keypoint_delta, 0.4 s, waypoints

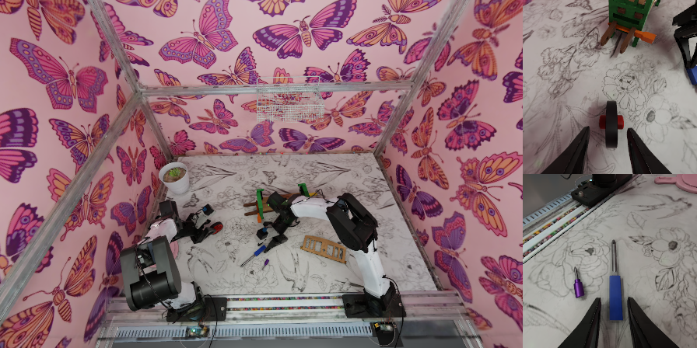R -5 862 334, -59 63 -50, -64 1 77, 35. L -222 824 406, 57 70 43, 58 2 -81, 49. Camera 887, -1 77 64, 100 2 0

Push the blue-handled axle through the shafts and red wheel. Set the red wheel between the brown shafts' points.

R499505500497504506504504499 L502512498505500492499505499
